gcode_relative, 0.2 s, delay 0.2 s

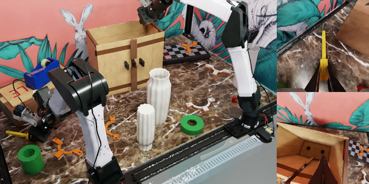R 477 -103 288, 70 8 -71, 12 -99 1, 0. L 349 438 17, 48 47 -74, 71 -70 2, 17. Camera -474 480 797, 67 -40 -62, -51 -86 0

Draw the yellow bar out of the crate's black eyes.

T2 G91 G1 X-4.9 Y-2.1 Z5.4 A-0.2 B0.5 C-0.2 S34.2
